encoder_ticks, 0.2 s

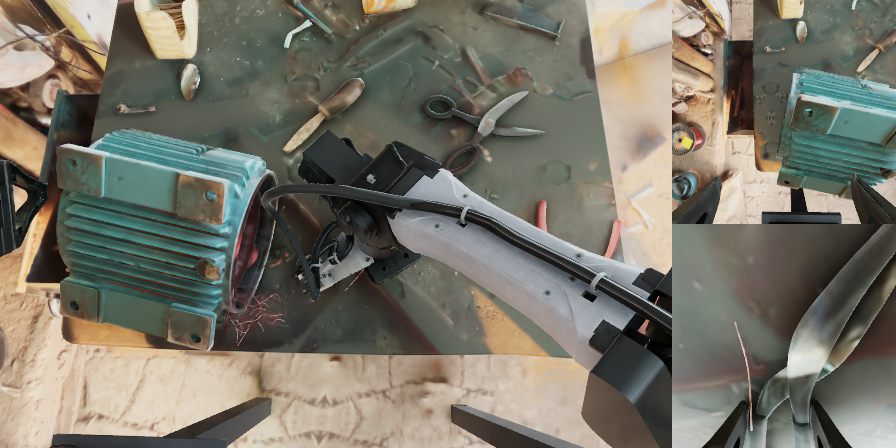R joints 47 133 106 -64 1 -75, 301 15 14, -1 -1 -100, 84 54 -1, 44. L joints 12 78 98 -84 5 12, 279 354 306, 46 1 -89, -1 -100 -2, 92. Camera 155 52 658, 28 3 -96, 2 -100 -2
2587,3566,3258,1320,2055,1193,44,2183,2936,3164,1097,2109,2179,92

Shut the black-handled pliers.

2587,3568,3268,1313,2055,1199,0,2183,2936,3164,1097,2109,2179,92
